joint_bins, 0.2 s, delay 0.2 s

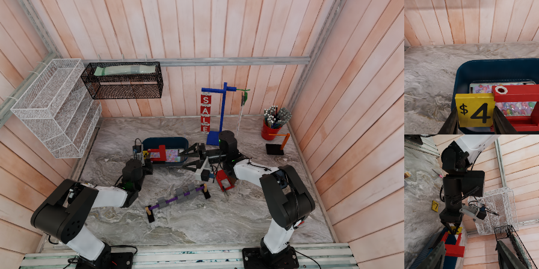R joints 24 99 54 34 -70 -84, 305 8 229, -9 99 -7, 30 9 95, 60. L joints -23 95 29 46 -22 -7, 407 201 112, 95 1 -32, 0 -100 -1, 39. Camera -114 -51 893, 64 -2 -77, -3 -100 0

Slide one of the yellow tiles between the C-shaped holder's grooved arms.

128 128 128 128 128 128 168 126 128 129 127 126 127 96
